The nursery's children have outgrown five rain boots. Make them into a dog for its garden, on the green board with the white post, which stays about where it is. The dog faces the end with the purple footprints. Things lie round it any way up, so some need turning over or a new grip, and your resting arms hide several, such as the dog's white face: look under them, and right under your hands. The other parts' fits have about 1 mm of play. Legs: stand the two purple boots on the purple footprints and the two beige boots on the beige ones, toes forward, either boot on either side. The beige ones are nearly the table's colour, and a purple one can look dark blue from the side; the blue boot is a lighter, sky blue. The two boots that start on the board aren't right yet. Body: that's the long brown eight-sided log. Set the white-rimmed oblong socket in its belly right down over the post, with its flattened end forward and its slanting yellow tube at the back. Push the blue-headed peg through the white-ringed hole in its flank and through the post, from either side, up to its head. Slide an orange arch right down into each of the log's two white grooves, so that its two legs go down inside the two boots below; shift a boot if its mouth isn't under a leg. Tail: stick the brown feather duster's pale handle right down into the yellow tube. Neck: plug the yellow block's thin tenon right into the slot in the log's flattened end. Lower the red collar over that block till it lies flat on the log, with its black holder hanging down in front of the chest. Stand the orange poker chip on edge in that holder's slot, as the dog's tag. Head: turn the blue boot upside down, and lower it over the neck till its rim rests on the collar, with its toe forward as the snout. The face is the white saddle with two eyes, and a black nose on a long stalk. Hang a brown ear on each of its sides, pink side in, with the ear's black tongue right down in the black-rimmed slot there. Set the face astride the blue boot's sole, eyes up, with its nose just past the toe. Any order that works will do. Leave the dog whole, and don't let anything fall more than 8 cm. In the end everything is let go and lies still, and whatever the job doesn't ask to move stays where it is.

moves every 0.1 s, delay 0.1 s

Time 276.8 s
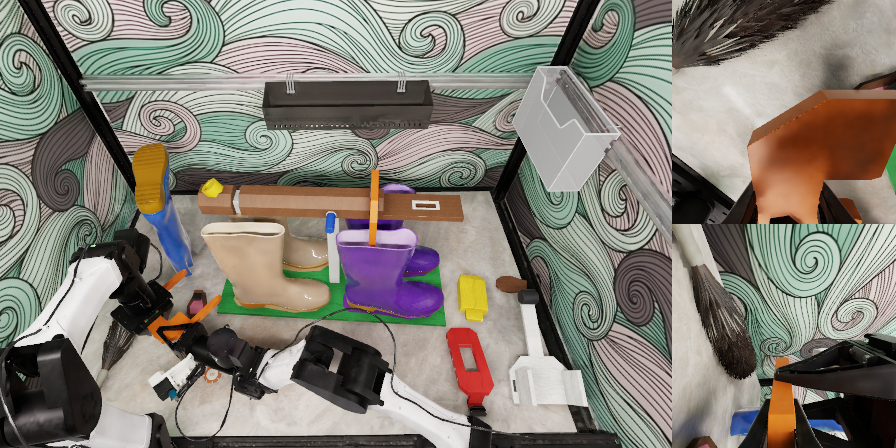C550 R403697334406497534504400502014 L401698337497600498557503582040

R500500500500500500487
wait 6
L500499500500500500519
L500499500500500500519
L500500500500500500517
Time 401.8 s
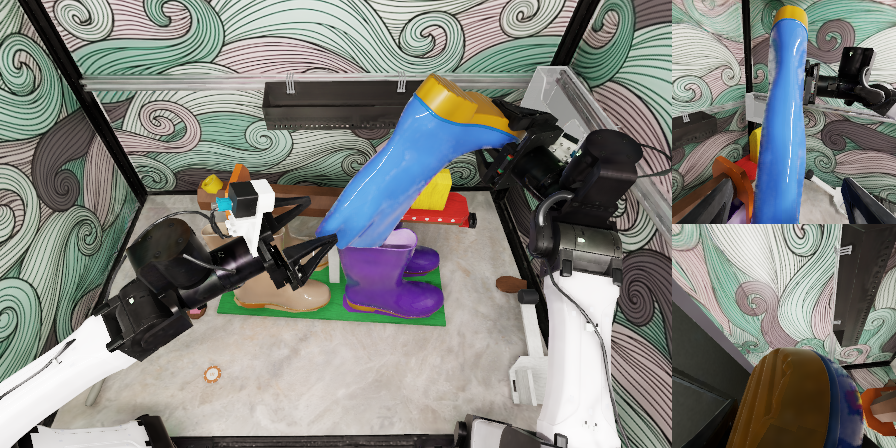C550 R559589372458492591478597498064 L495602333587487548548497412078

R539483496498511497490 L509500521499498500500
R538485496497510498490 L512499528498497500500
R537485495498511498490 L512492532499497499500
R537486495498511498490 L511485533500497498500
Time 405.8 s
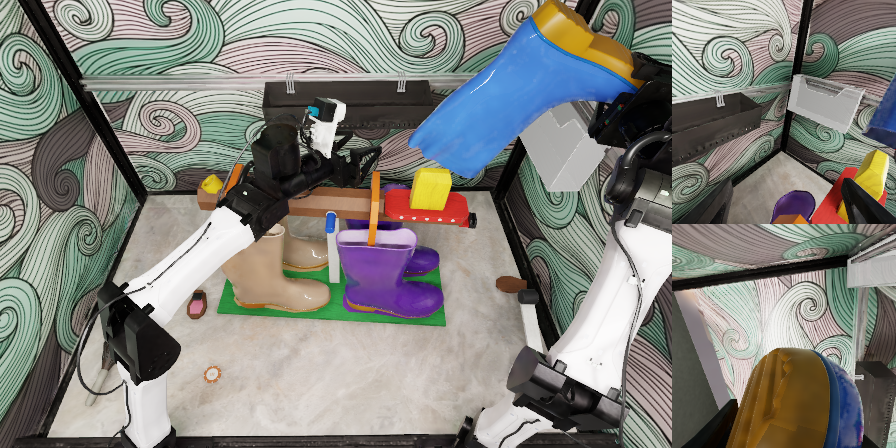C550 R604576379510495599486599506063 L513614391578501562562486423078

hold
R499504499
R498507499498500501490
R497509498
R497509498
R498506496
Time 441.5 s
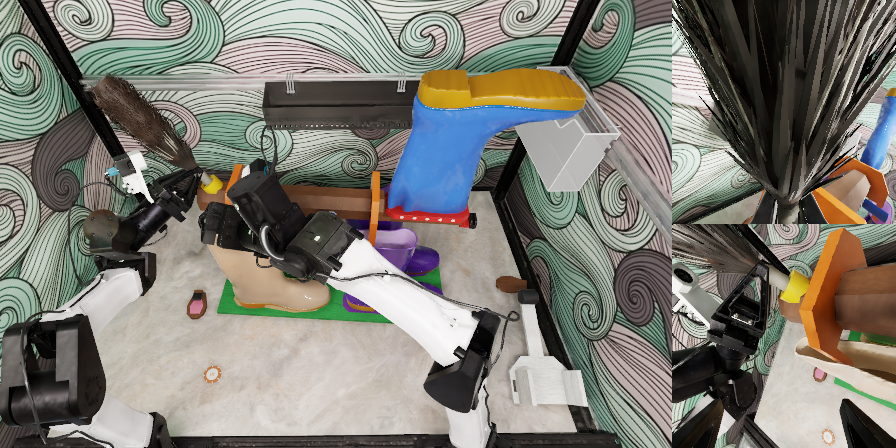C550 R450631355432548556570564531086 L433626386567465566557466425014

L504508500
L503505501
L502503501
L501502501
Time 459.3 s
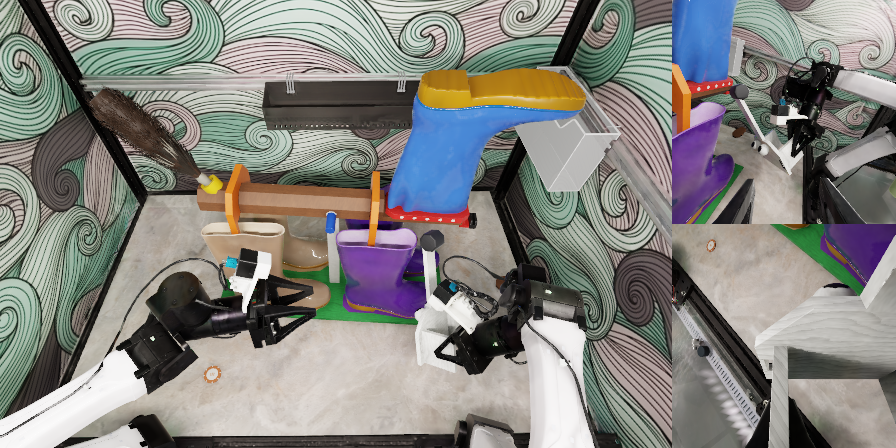C550 R545676314440580510564540566008 L491639321599496516515472405047

R453478516514482524492
R453478515515483525492 L501500498
R453479513515483525492 L501499498
R454479506513483526492 L501498498
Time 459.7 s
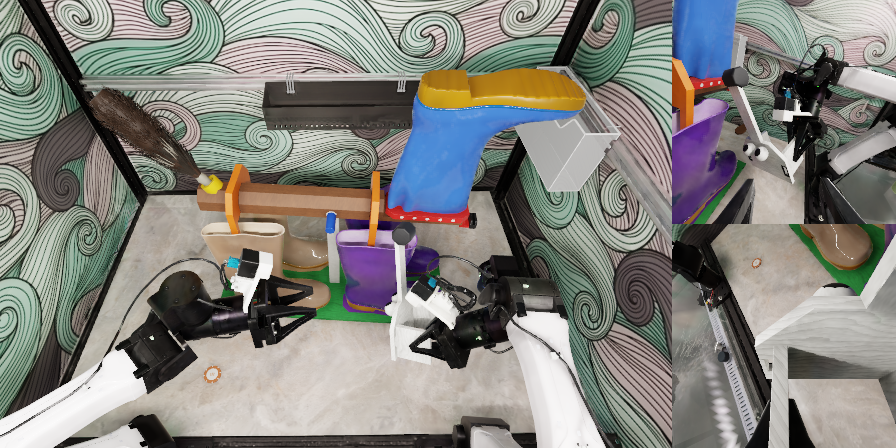C550 R532671316427568505543541581008 L491639321598498517516472405047

R455481500511482526492 L501498498
R459480494510482526492 L501499499
R463480491510482525492
R472483494508487521492
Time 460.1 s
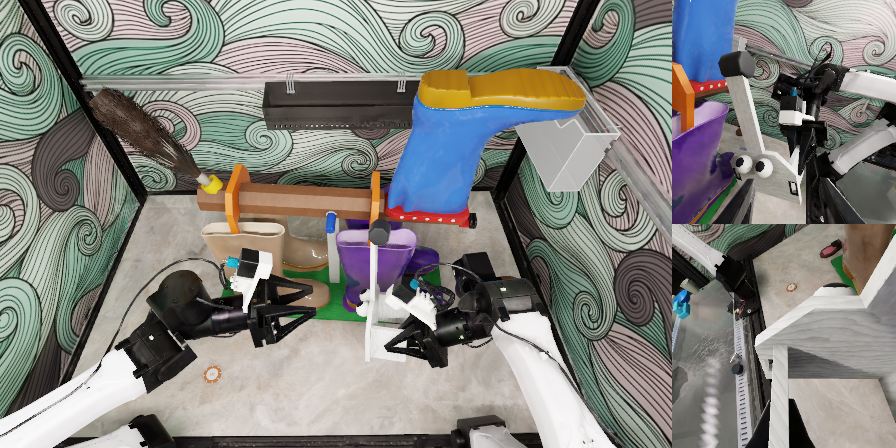C550 R520667313416553495519539590008 L491639321598498517516474405047

R477483493508488519492
R480484492507489518492
R480484489507488518492
R483486490506489516492
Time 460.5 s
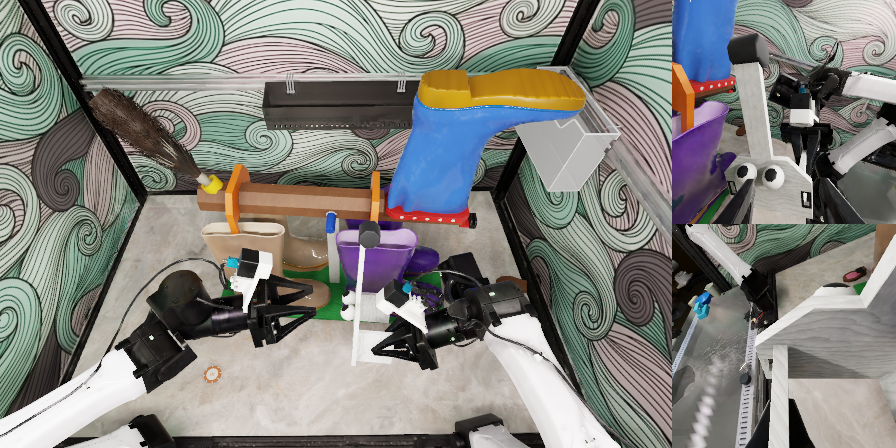C550 R515664310411544488505536593008 L491639321598498517516474405047

R485487492505490515492
R487488493505491514492
R488489493505491514492
R489490493505492513492
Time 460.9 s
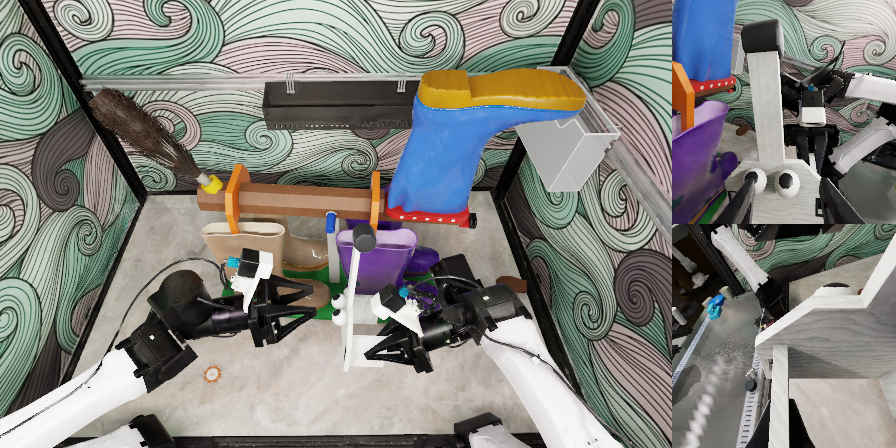C550 R511662308409537483496533594008 L491639321598498517516474405047

R490490493505492513492
R491490493505492512492
R493492495504494511492
R494493497503495510492
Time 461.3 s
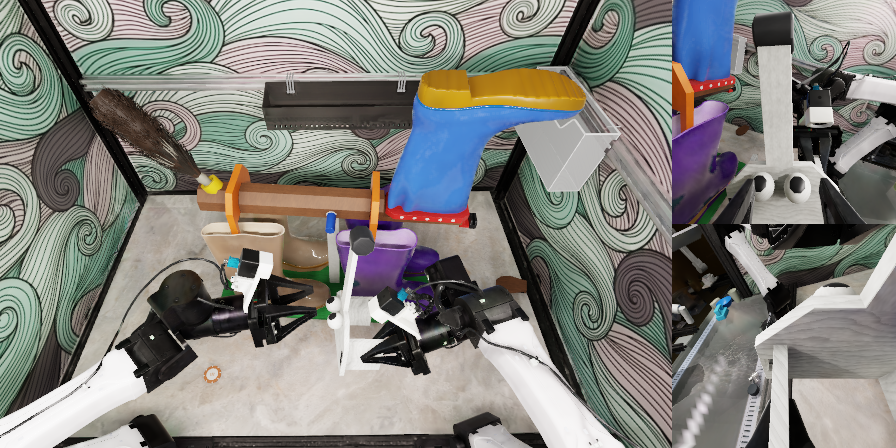C550 R510660306408534479490531595008 L491639321599498517516474405047

R495494498503496509492
R495494498502496509492
R495495498502496508492
R495495498502496508492
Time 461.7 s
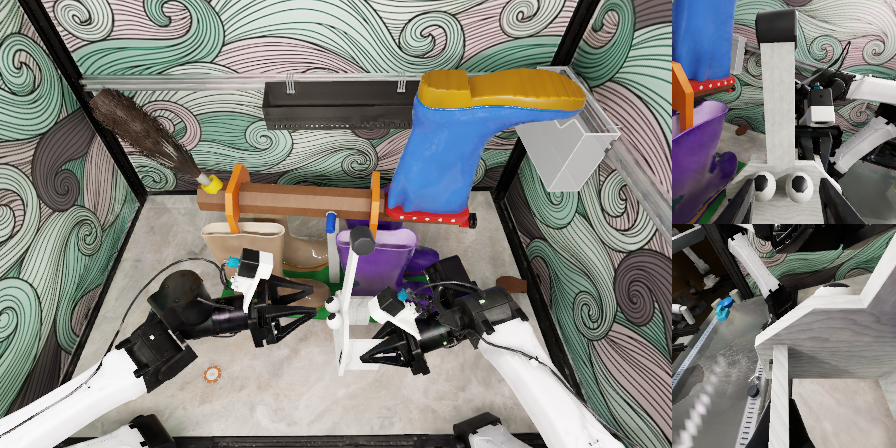C550 R509660306408532479489530595008 L491639321599498517516474405047

R496495498502497507492
R497495499502497505492
R499497499501498503492
hold
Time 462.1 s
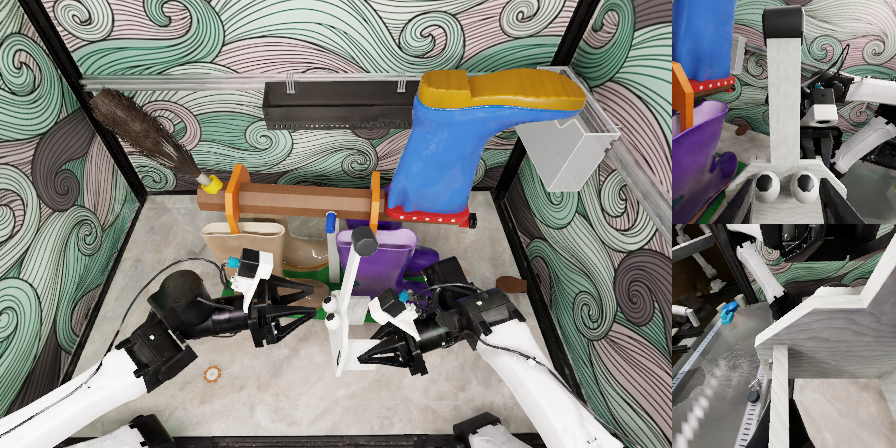C550 R508659305407527477485528595008 L491639321599498517516474405047

hold
hold
hold
hold
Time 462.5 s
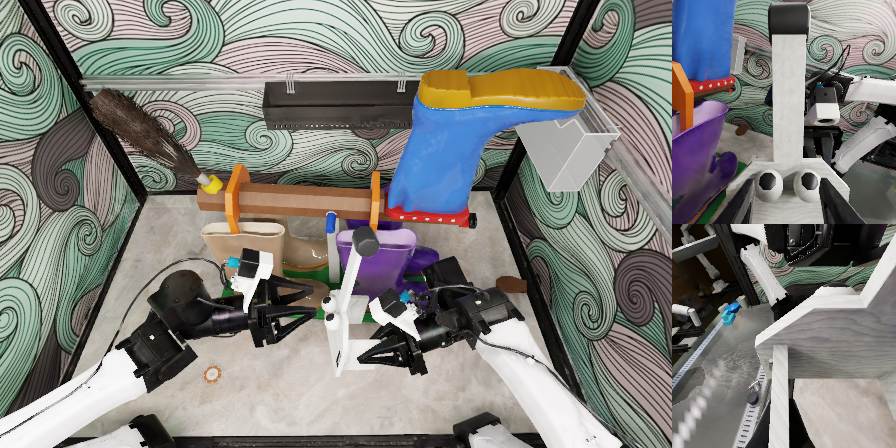C550 R508659305406526476483527595008 L491639321599498517516474405047

hold
hold
hold
hold
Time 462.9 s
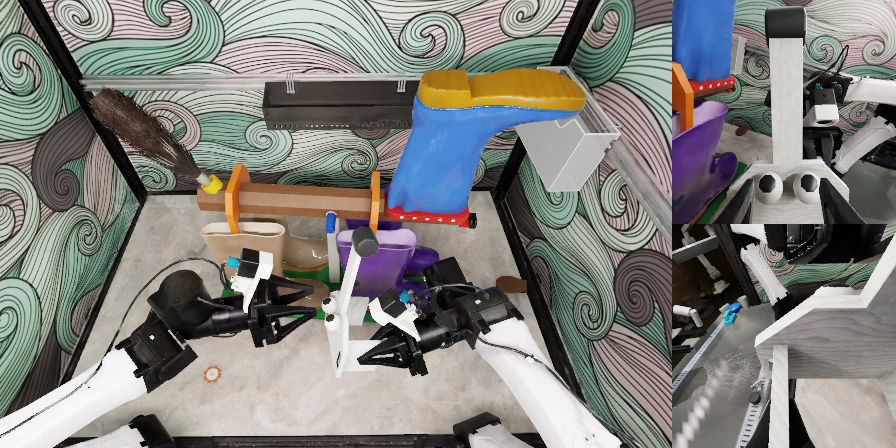C550 R508659305407526476483528594008 L491639321599498517516474405047

hold
R500499502 L512499501
L521498502
L524497503
L520494506501497498500
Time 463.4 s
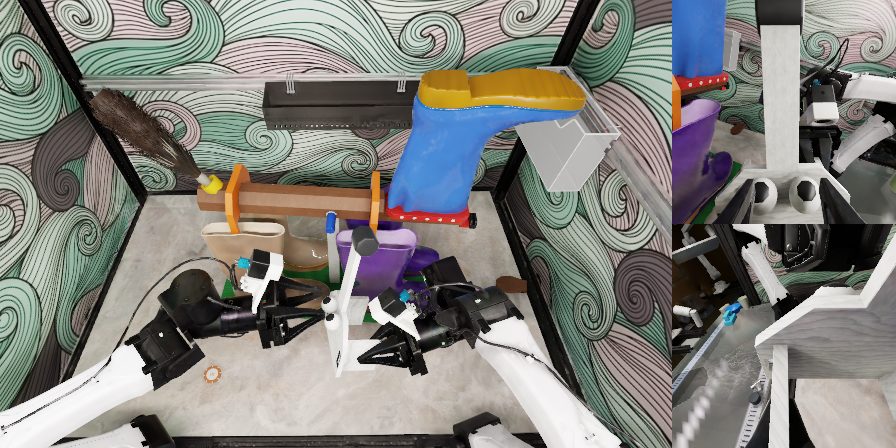C550 R508659305407526476483528595008 L496640320599500514513472405047

L515491507502495498500
L513491507502496498500
L508492506502496498500
L506494506502496498500
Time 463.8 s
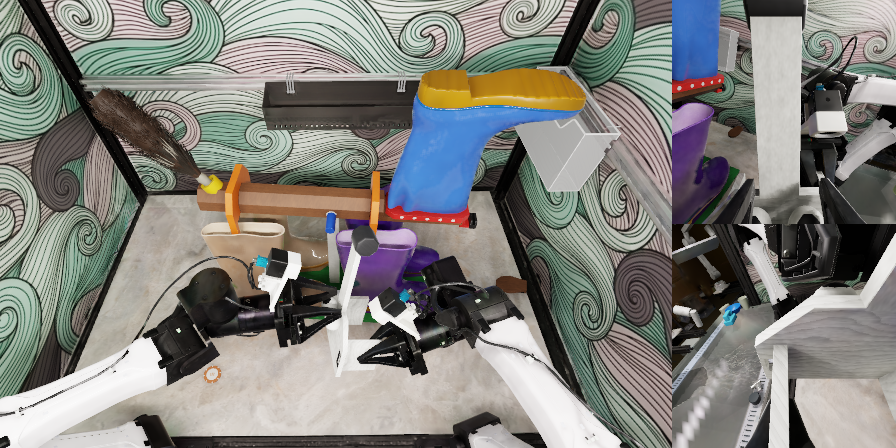C550 R508659305407526476483528595008 L501640321599499515514473405047

L506495505501497499500
L508495505
L508496505
L507497504
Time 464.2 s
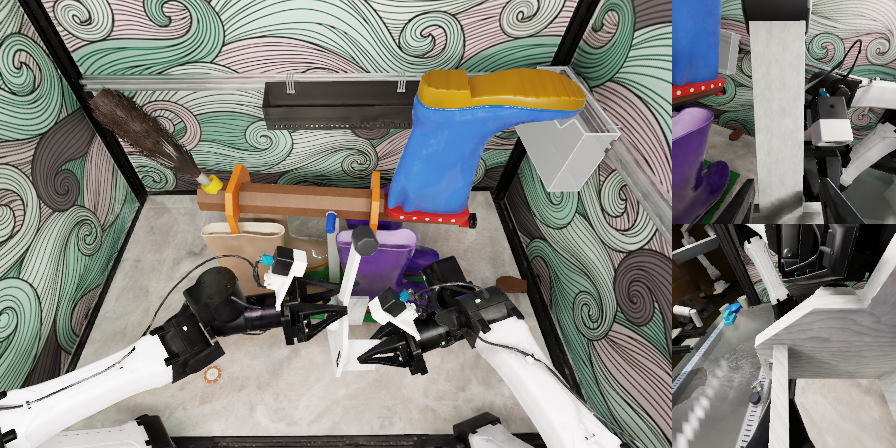C550 R508659305407526476483528595008 L503639322599498516515473405047

L505497504
L504497503501498499496
L504498503
L503498502501499500493
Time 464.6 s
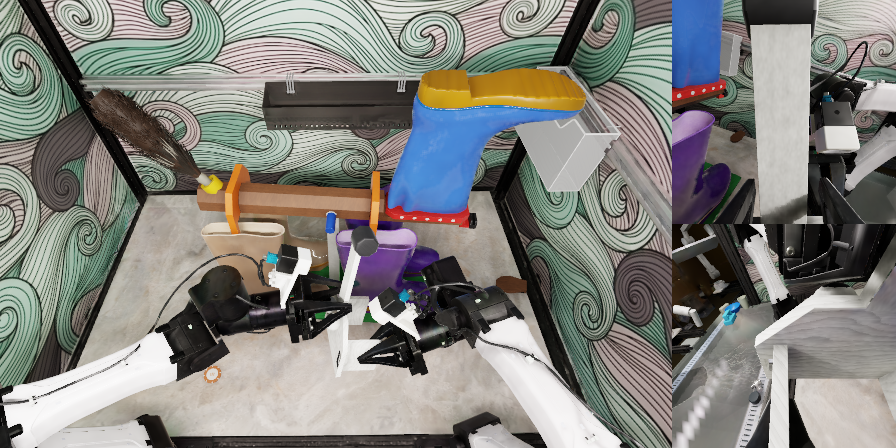C550 R508659305407527476483528595008 L505639323599498517516473405045

L502499502500499500495
L501499501
hold
hold
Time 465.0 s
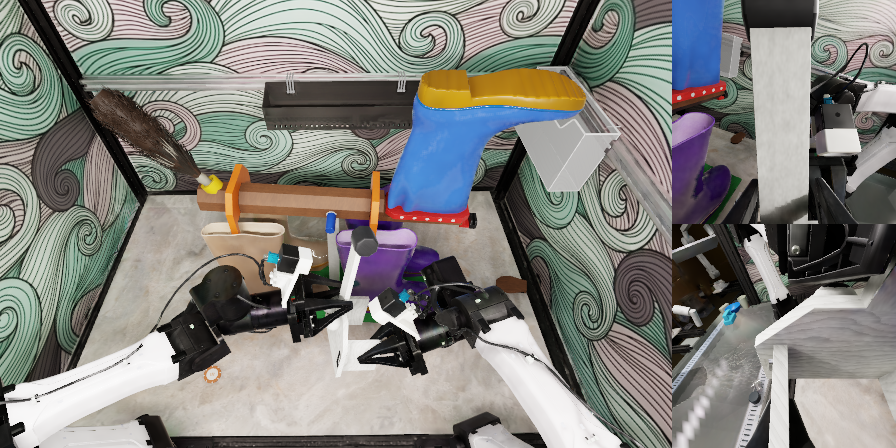C550 R508659305407527476483528595008 L505638323599497517516474405040

hold
L501500502500499500488
L500501502500499501488
L500501500500500501494
hold
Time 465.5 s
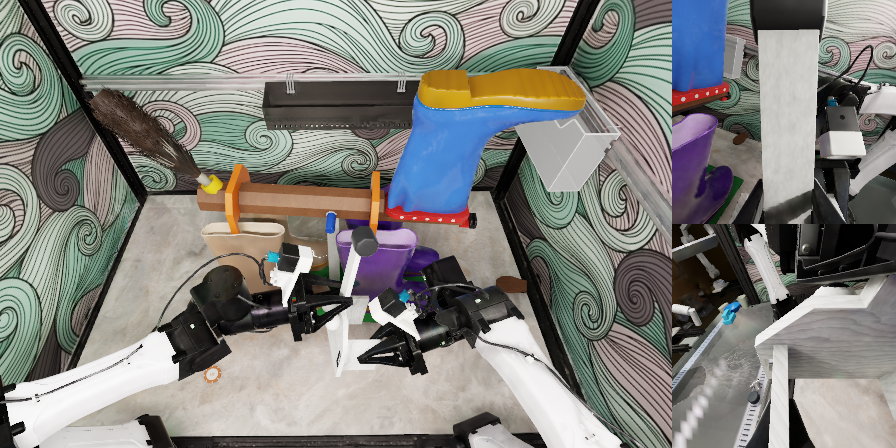C550 R508659305407527476483527595008 L505638323598497519517474405030

hold
hold
L500501498500501500470
L501501498500501500470
L500501499500501500471
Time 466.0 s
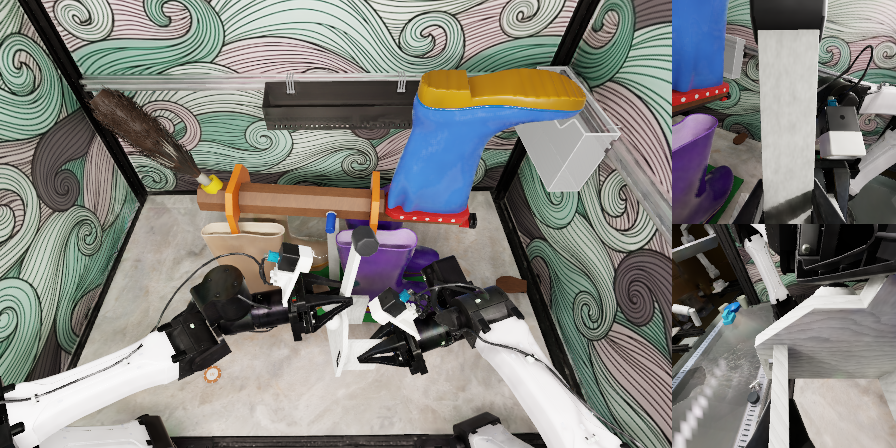C550 R508659305407527476483527595008 L505638323598497519517474405030

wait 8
L501501498
L501501498
hold
hold
R500500500500500500520
R500500500500500500521
R500500500500500500516
L498498504501497499490
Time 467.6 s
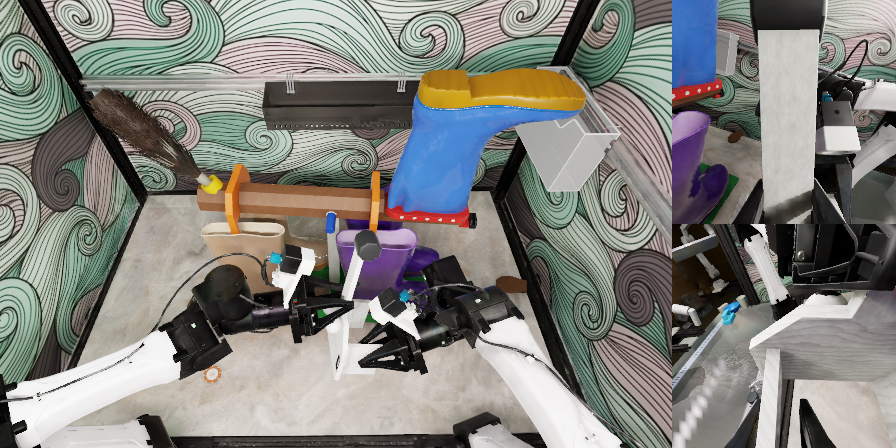C550 R508659306407527476483527595027 L506639322599498515514473405030

L498496505501496499490
L498497505501496499490
L498497505501496499490
L498497504501496499490
L498497503
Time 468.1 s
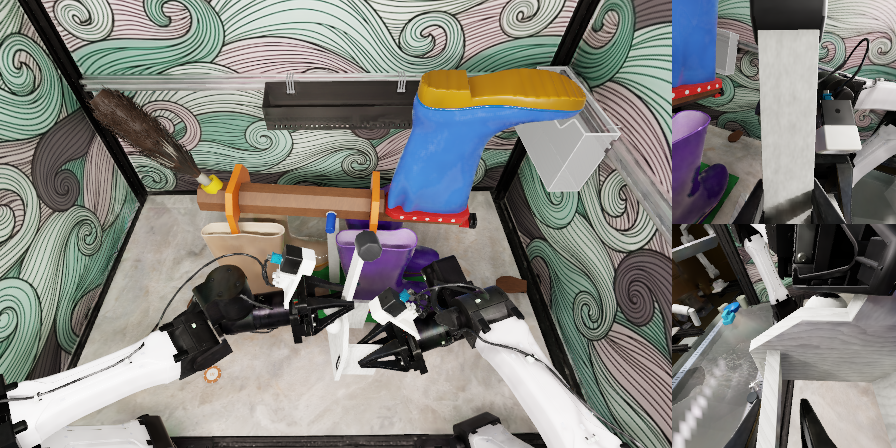C550 R508659306407527476483527595027 L506639322599498516515473405030

L498497501
L498497500
L498497499
L499497499
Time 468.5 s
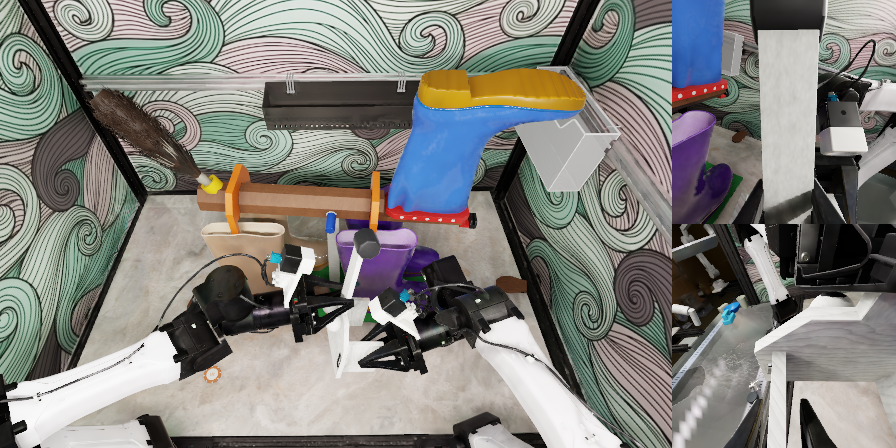C550 R508659306407527476483527595027 L506639323598498518517474405030

L499498499
hold
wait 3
R502488503
R504476507
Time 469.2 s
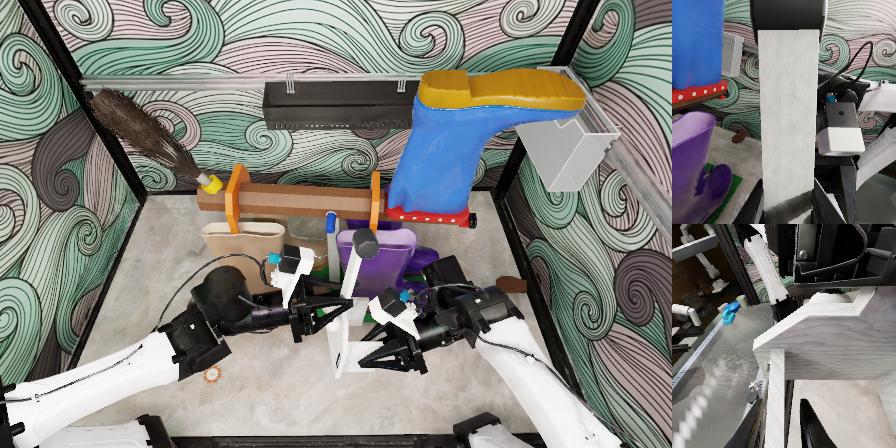C550 R508658306407527476483527595027 L506639323598498518517474405030

R505466510
R507465508
R506479501
R504491495
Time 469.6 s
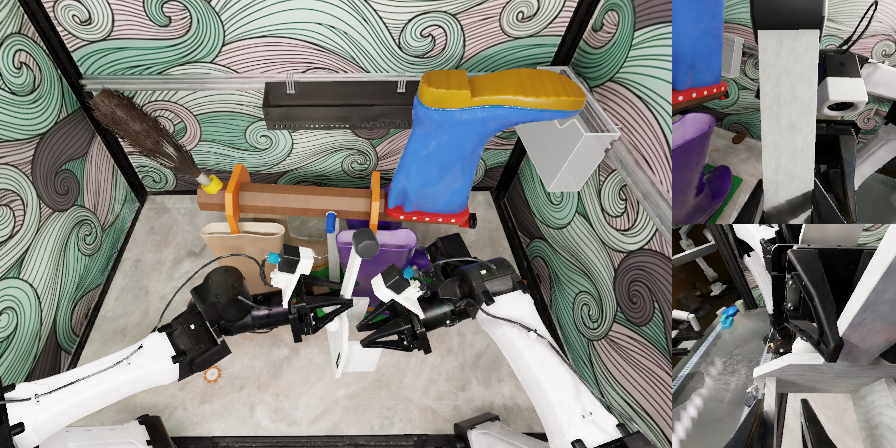C550 R509648310406527477484524596027 L506638323598498518517474405030

R503500493497499500500 L499508506498498505490
R502500496 L498516512497497511490
R502500497 L498528514495496518490
R501500498 L498535516494495523490
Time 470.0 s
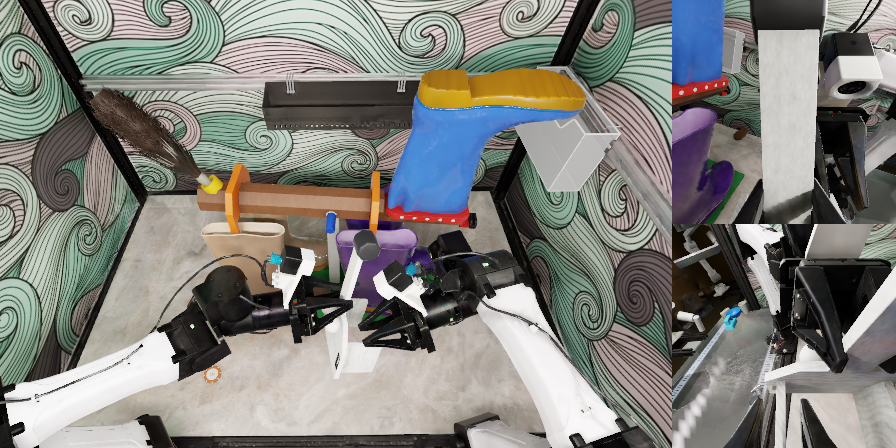C550 R510646309407527476483526595027 L505641324598502519519474405030

L500540514493495525490
L500547512492495528490
L499553509491495530490
L497553506491495530490
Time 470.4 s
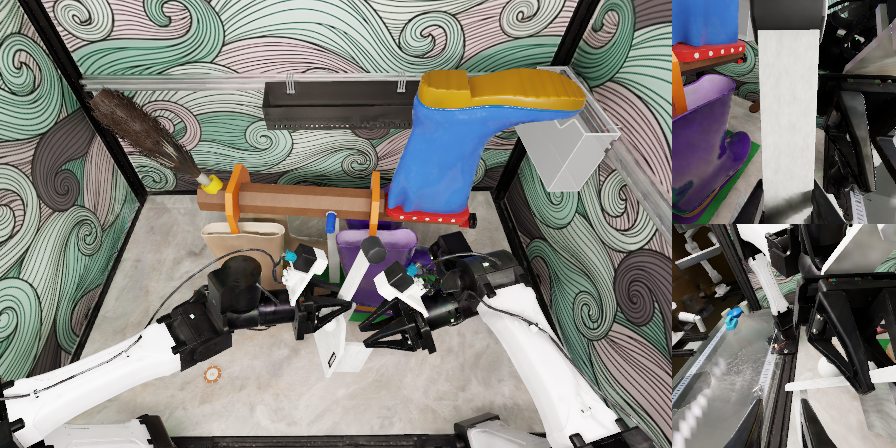C550 R510646309407527476483526595027 L505650328594523523529475408030

L496552504491495530490
L495551502491495530490
L493551502491495530490
L490550501491495530490
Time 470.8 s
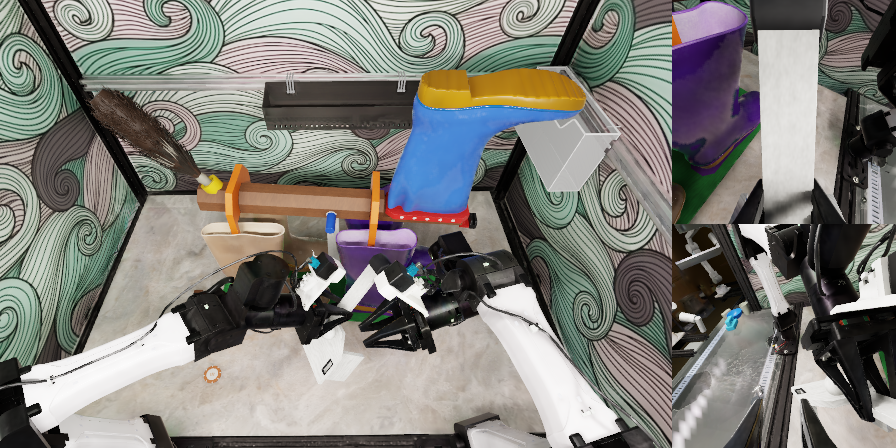C550 R510646309407526476483526595027 L505664329584549525540477411030

L488550501492494530490
L487549500492494530490
L486549499492495530490
L484548499491495530490
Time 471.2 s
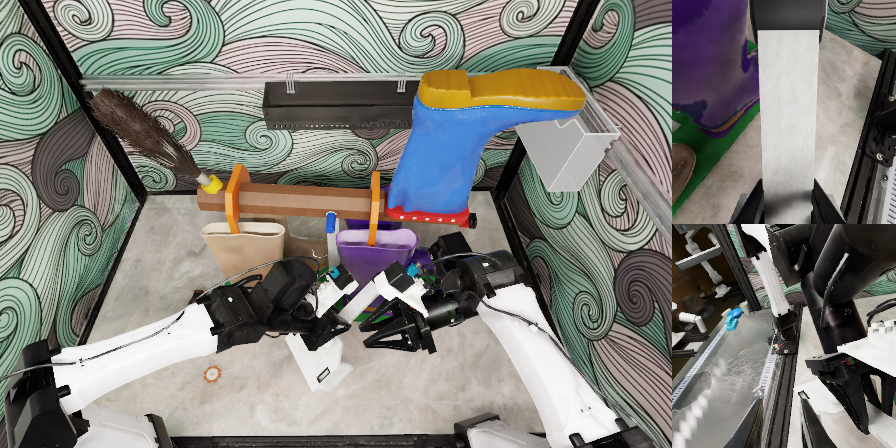C550 R510646309407526476483527595027 L503677329567570525549483415030

L482548498491495530490
L481547497491494530490
L479546495491494530490
L478544494491494530490
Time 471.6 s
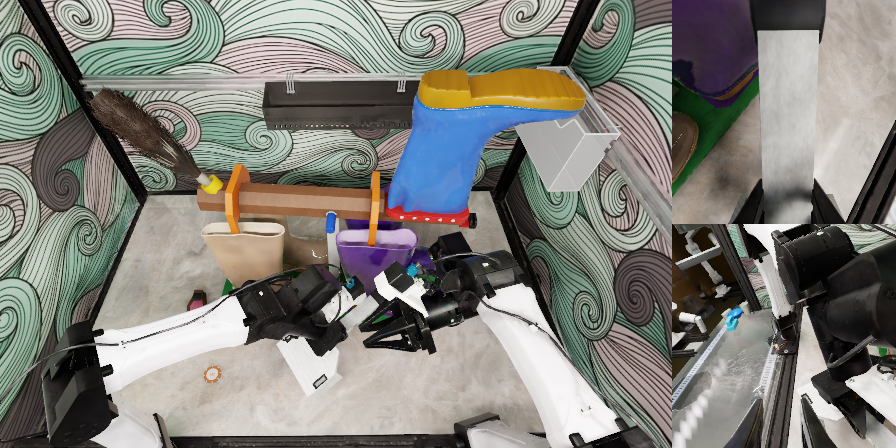C550 R510646309407526476483527595027 L501690330547586522555491417030

L480533494493495523490
L481529494494495519490
L483526494495496515490
L485526495495497513490
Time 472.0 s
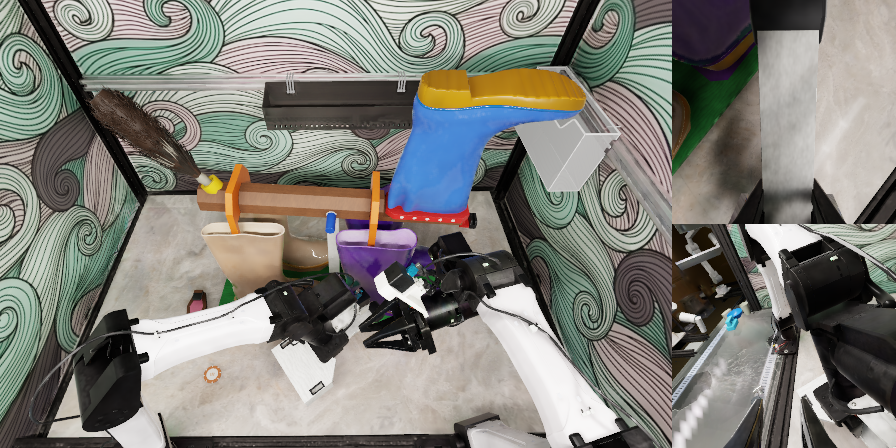C550 R510646309407526476483527595027 L499698329531593520559498419030

L487526495495497511490
L487525495496497510490
L488524494496498509490
L488524494496498508490
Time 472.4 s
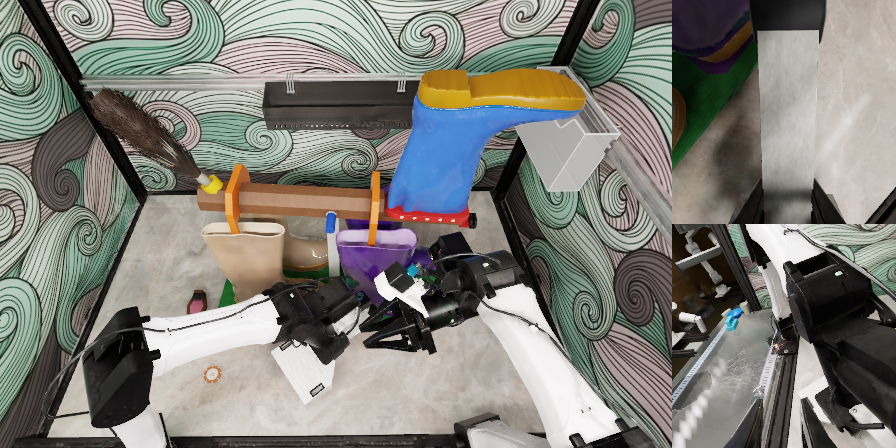C550 R510646309407526476483527595027 L498702329528594520560499420030

L488524494496498508490
L488524494496498508490
L489524494496498508490
L489522494495498508490
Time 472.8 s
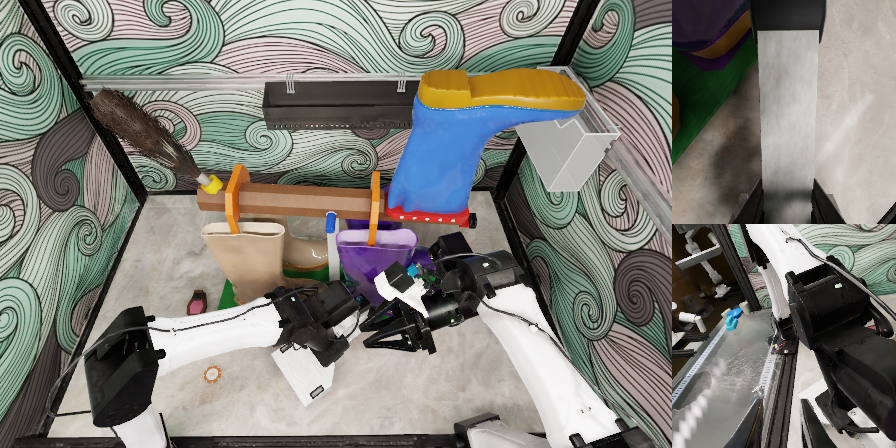C550 R510646309407526476483526595027 L498705329527594520560500420030

L489519494495499508490
L488517493495499508490
L488516493495499508490
L487516493495499508490
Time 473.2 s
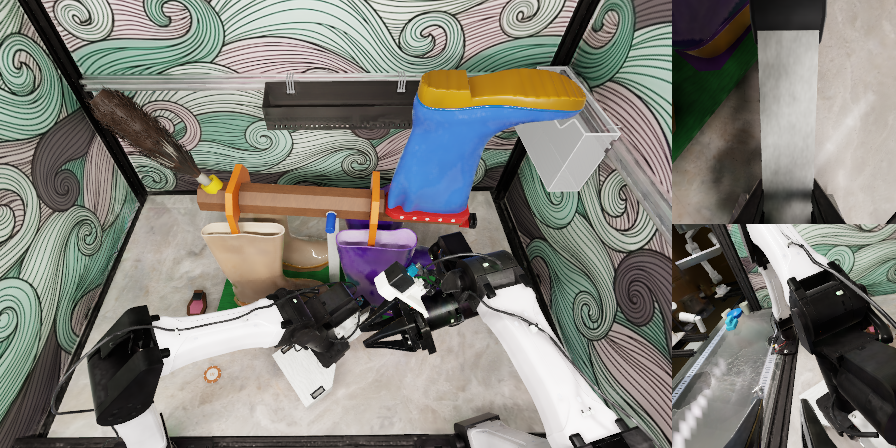C550 R510646309407526476483526595027 L498706330527594520560500420030

L487516493495499508490
L488514493496499507490
L489509493496499506490
L489509493497499506490
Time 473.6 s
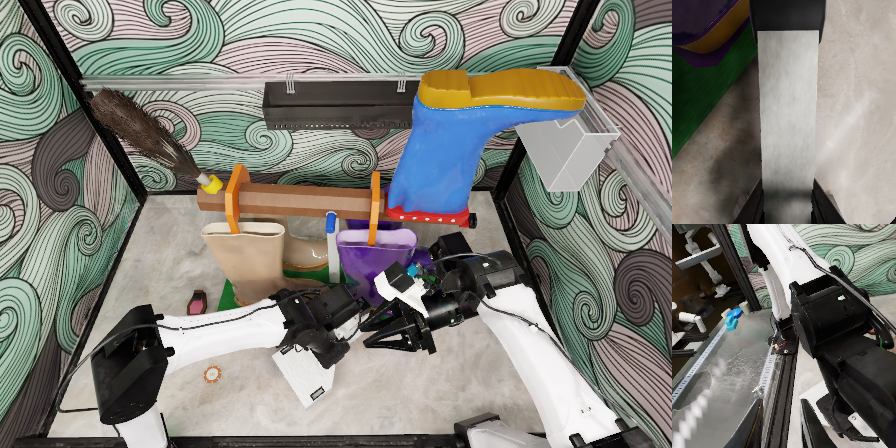C550 R510646309407526476483526595027 L498708329526595519560500420030

L490508494497499505490
L492507495497499504490
L494506497498499503490
L496504497
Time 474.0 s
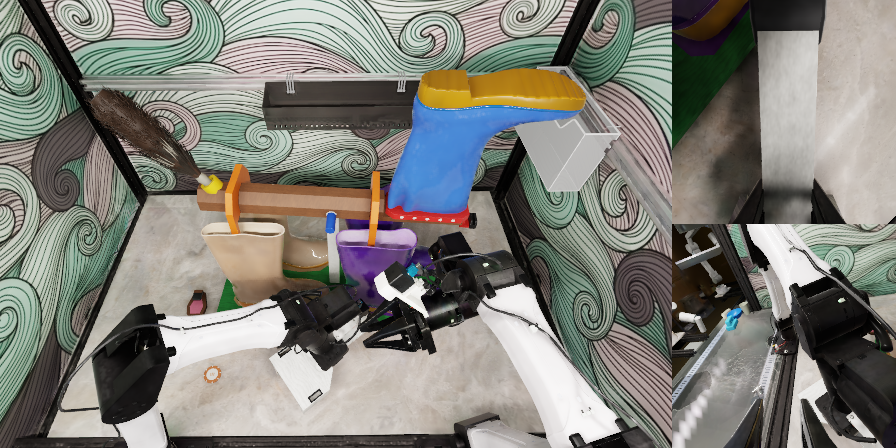C550 R510646309407526476483526595027 L497709328523596518561500421030

L497504498
L497504498
L497503499
L498503499
